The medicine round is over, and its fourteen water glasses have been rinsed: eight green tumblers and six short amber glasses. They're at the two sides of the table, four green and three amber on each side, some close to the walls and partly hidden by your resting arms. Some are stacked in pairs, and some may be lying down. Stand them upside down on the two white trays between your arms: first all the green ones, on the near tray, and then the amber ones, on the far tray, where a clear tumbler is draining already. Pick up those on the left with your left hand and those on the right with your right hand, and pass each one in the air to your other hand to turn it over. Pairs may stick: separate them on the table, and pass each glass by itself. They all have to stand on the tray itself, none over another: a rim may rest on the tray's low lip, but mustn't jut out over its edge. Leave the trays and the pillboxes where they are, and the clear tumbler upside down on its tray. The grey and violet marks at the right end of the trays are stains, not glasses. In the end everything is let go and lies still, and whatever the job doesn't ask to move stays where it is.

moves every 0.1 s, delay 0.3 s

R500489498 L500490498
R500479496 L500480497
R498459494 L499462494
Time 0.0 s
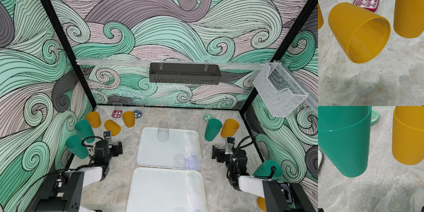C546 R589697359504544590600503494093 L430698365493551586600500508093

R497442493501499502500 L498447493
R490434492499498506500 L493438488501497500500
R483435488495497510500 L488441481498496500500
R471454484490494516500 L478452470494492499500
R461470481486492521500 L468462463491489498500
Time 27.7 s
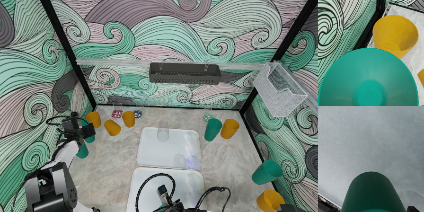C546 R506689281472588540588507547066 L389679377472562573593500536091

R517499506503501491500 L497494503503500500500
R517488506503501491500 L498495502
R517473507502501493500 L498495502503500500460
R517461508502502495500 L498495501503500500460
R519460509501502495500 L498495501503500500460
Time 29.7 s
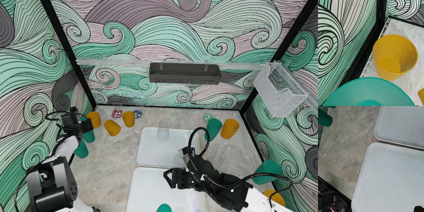C546 R512661310435564542576561524078 L387675382471559575593501536080

R496486528491503526500 L499487500504500501490
R495487529491503526500 L499495501
R495489530490503526514 L498499501
R496490530490503526514 L498499501
R497489530491503525508 L498499501
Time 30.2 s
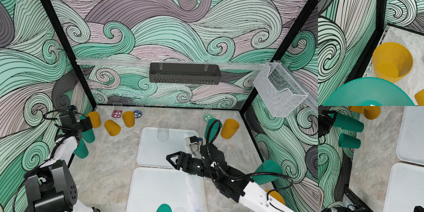C546 R512655322421543544553583515078 L388670382470556578593500536080

R498489527492503523500 L498499501
R498491522494502519500 L498499501
R499493518494502516500 L498499501
R500496515495502514500
R502500514495502511500
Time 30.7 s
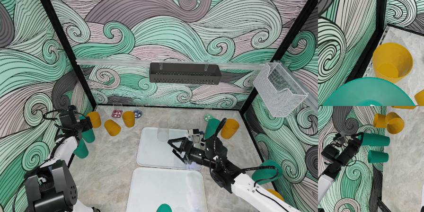C546 R512650335415520548526596505092 L388670382470555578593500536080

R503504513495502509500
R503506512495502506500
R502508511495501506500
R503509511494501505500
R503510511494502505500
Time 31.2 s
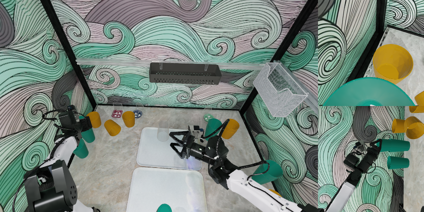C546 R511644340414505550508600503092 L387669382470555578593500536080

R503512509495502502500
R503513506495501501500
R503515505496501499500
R503517505495501498500
R503518505495501497500
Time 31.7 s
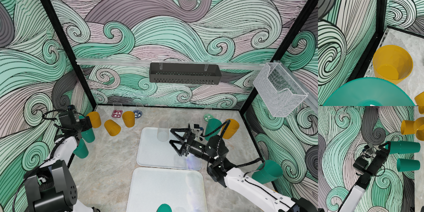C546 R511642342414500550501600502092 L387669382470554578593500536080

R503519505495501497500
R503519505495501497500
R503519505495501497500
R503519505495501497500
R503519505495501497500
R502517504496501497500
R501512502497500498500
R500506501
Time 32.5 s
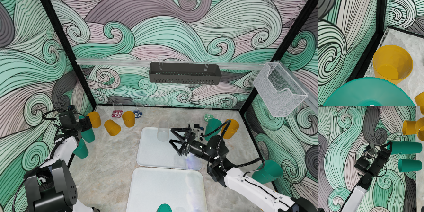C546 R512643343414499551500600501092 L387669382470554578593500536080

R500504500
R500504500
R500504500
R500504500
R500504500
R500504500
R500504500
R500504500
R500503500
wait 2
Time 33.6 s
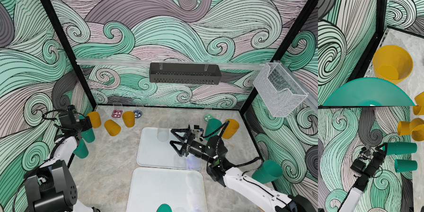C546 R512646343414502551501600499092 L387669382470554578593500536080

hold
L501491499
L501480498
L503466495503500501490
L504455491506500502490
L506457489507500503490
L511453487509501501490
L515452486511501500490
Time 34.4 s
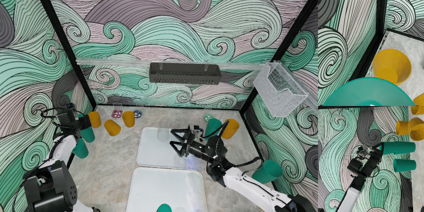C546 R512646343414503551502600498092 L387665383470554579593500536080

L515461488509501498490
L527473489507503491490
L538489490504506483490
L547498490502508477490
L555501490502509473490
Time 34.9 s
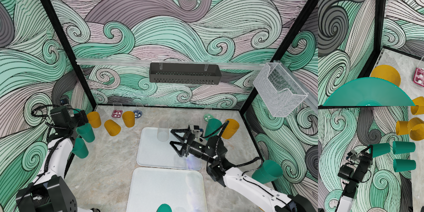C546 R512646343414503551502600498092 L389650379469543585593497536080

L557503488501510472490
L557505487500510471490
L557507486500509471490
L557508487500509470490
L557507486500509470490
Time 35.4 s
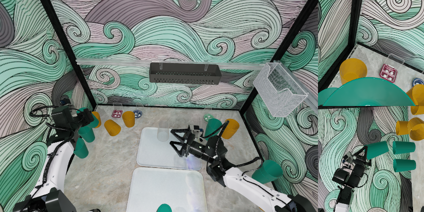C546 R512646343414503551502600498092 L403646376486544589592472528080

L556505487500509471490
L555503487500509471490
L555501487501510471490
L554498488502509471490
L554496488503509472490
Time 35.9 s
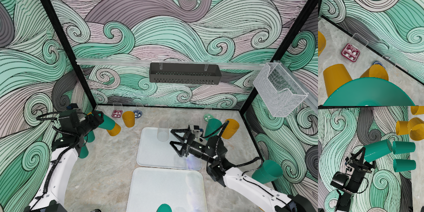C546 R512646343414503551502600498092 L423648372512544589578441519080

L554493489504509472490
L553492489505509472490
L551491490505508472490
L550490490505508472490
L550488490505508471490
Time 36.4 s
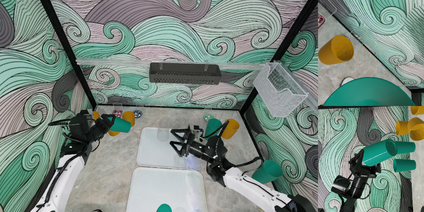C546 R512646343414503551502600498092 L440649368532538587559420513080

L549486489506508471490
L549486488506508472490
L548484488506508473490
L536483490506505479490
L529484491505503483490
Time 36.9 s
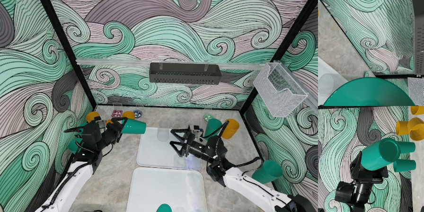C546 R512646343414503551502600498092 L459650364550524583530405509080

L524488492504501487490
L523494491503501489490
L520497492502500491490
L515499494501500492490
L509500496500499495490
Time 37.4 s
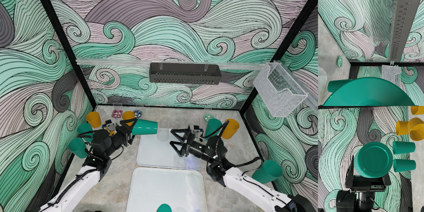C546 R512646343414503551502600498092 L473647360560508579509400503080

L507501496500499496490
L508503495
L510504494
L510505493
L509504493
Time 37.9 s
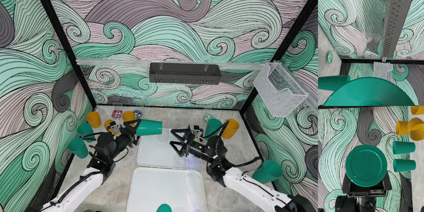C546 R512646343414503551502600498092 L478645358561503579502400502080

L507504494
L505503495
L503503496
L502503496
L502503496
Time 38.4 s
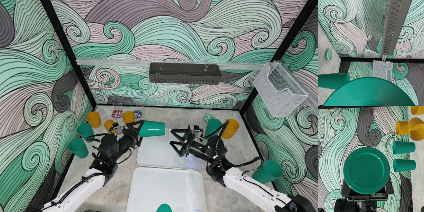C546 R512646343414503551502600498092 L481645357561503579502400502080

L503503495
L503503495
L503503495
L502503495
L503503495
L503503495
L503503495
L502503495
L502503495
L503503495
L503503495
L502503495
L502502495
L503502495
L503502495
L503502495
L503502495
L502502495
L502501496
L500499497
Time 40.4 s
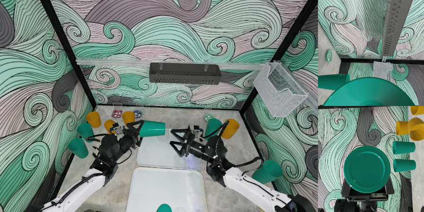C546 R512646343414503551502600498092 L481646357561503579502400502080

L500497498
L500497498
L502499490501500498490
L504501481
L515501477
L523498478
